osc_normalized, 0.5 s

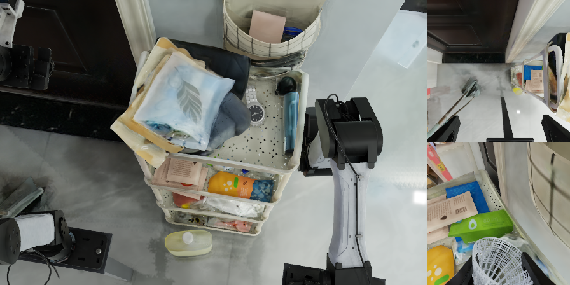R 367 -90 92, 31 79 -53, 89 -44 -13, 50. L 268 336 530, 46 1 -89, 1 -100 -1, 95. Camera -78 -53 1299, 32 5 -95, 16 -99 0

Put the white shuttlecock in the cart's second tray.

[0.004, 0.002, -0.001, 0.000, 0.000, 0.000, -0.02, 0.000, 0.000, 0.000, 0.000, 0.000, 0.000, -1.00]
